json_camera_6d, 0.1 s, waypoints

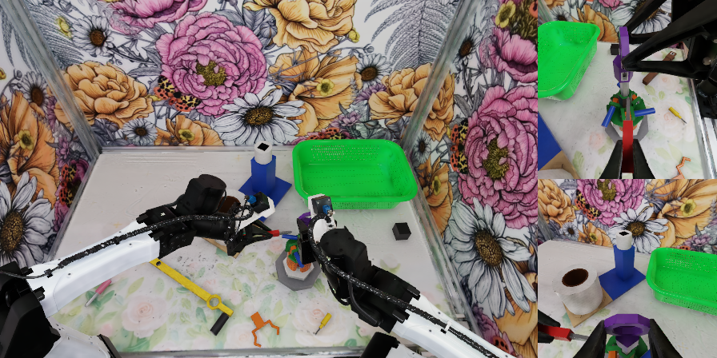R 88 93 725, -28 -50 82, 95 -23 19, 38. L -6 124 744, 85 22 49, 18 75 -64, 8. Camera 876, 0 -65 -76
{"right": {"position": [0.088, 0.093, 0.725], "rotation": [-0.092, -0.833, -0.545, 0.955, -0.229, 0.190], "gripper": 0.038}, "left": {"position": [-0.006, 0.124, 0.744], "rotation": [0.504, -0.629, -0.592, 0.179, 0.746, -0.641], "gripper": 0.008}}

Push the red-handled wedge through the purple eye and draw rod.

{"right": {"position": [0.085, 0.083, 0.708], "rotation": [-0.080, -0.826, -0.559, 0.945, -0.242, 0.223], "gripper": 0.000}, "left": {"position": [-0.005, 0.124, 0.744], "rotation": [0.497, -0.632, -0.595, 0.183, 0.746, -0.640], "gripper": 0.000}}
